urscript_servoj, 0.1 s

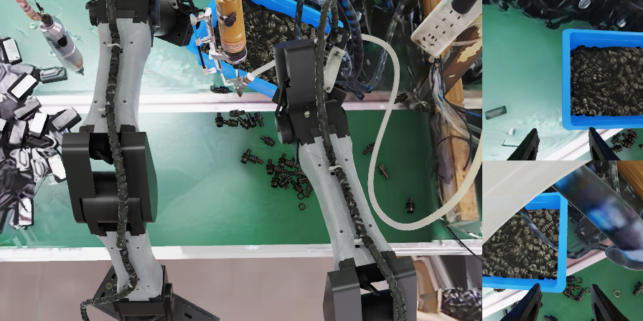R joints 39 119 100 -36 19 32, 447 114 138, 63 9 -77, 4 -100 -9, 51. L joints 29 112 96 -46 18 20, 446 366 147, 54 -6 -84, 5 -99 9, 51. Camera 31 32 1070, 25 13 -96, 47 -88 0
servoj([0.6861, 2.0790, 1.7504, -0.6300, 0.3343, 0.5659]) # right
rq_move(116) # right
servoj([0.4981, 1.9539, 1.6725, -0.8052, 0.3104, 0.3481]) # left
rq_move(114) # left

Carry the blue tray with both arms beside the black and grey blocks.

servoj([0.6915, 2.1330, 1.7608, -0.5625, 0.3616, 0.5894]) # right
rq_move(119) # right
servoj([0.4896, 1.9792, 1.6678, -0.7336, 0.3366, 0.3349]) # left
rq_move(117) # left
